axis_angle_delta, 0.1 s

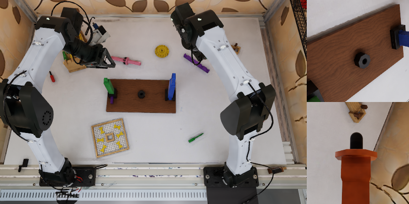R 434 -234 222, 36 -60 -72, 35 -63 70, 18. L 390 147 169, -4 -62 -78, -24 -76 61, 42. Camera 7 -18 856, 33 0 -94, 0 -100 0

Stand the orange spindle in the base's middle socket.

right position: 0.2 1.4 1.2; rotation: -0.31 -0.09 0.95 4.8; gripper: 0.0
left gripper: 4.2
